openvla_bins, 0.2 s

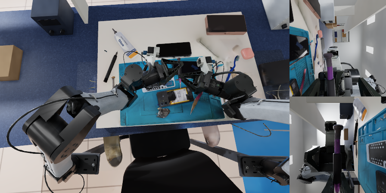R 145 -76 512, -94 -33 9, 1 22 98, 11. L 126 -110 504, 94 -34 5, -1 -18 -98, 63. Camera 608, -1 -22 -98

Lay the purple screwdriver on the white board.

128 128 128 128 128 128 0 128 128 127 129 129 128 178
